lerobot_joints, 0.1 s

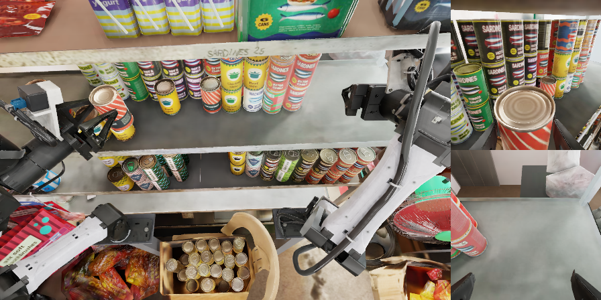R joints -42 59 103 -87 -34 -25, 191 -355 429, 83 1 -55, 0 -100 -3, 92. L joints -36 31 71 -42 3 0, 146 196 463, 78 -63 -3, -63 -78 0, 52. Camera -165 -45 839, 48 1 -88, -3 -100 -2
{"right_j1.pos": -42.1, "right_j2.pos": 58.9, "right_j3.pos": 103.4, "right_j4.pos": -87.3, "right_j5.pos": -34.1, "right_j6.pos": -25.5, "right_grip.pos": 100, "left_j1.pos": -36.0, "left_j2.pos": 31.4, "left_j3.pos": 71.0, "left_j4.pos": -42.2, "left_j5.pos": 3.3, "left_j6.pos": 0.5, "left_grip.pos": 56}

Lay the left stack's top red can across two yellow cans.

{"right_j1.pos": -42.1, "right_j2.pos": 58.9, "right_j3.pos": 103.4, "right_j4.pos": -87.3, "right_j5.pos": -34.1, "right_j6.pos": -25.5, "right_grip.pos": 100, "left_j1.pos": -27.0, "left_j2.pos": 30.8, "left_j3.pos": 70.6, "left_j4.pos": -43.0, "left_j5.pos": 1.0, "left_j6.pos": 0.1, "left_grip.pos": 44}
